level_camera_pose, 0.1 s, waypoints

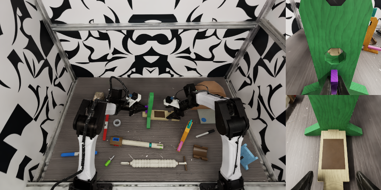R 148 830 541, -76 65 2, 2 0 100, 71. L 10 787 544, 99 17 -1, -2 1 -100, 9. Camera 882, 0 78 63, 100 0 0
R537707385424565502502500600071 L502697386599517499498501400009

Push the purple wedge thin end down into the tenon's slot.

R537707385424565501501500600071 L502698385599517499499500400000
